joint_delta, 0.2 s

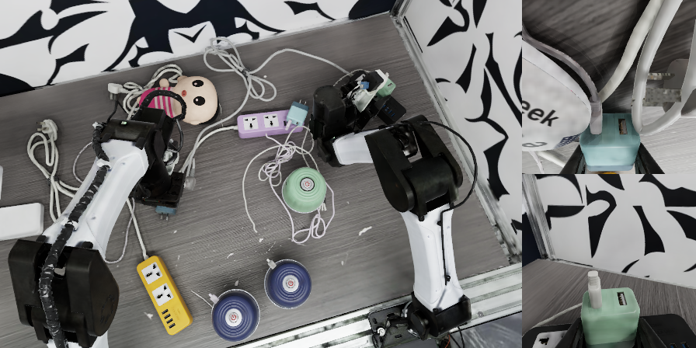R joints 8 141 74 50 78 16, 501 -403 50, 34 -94 -7, -94 -34 0, 44. L joints -23 134 110 -77 1 -1, 369 149 29, -20 8 -98, -36 -93 0, 40. Camera 147 -4 772, 30 -9 -95, -26 -96 1

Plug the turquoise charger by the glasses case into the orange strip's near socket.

R500500500500500500532 L500500500500500500460
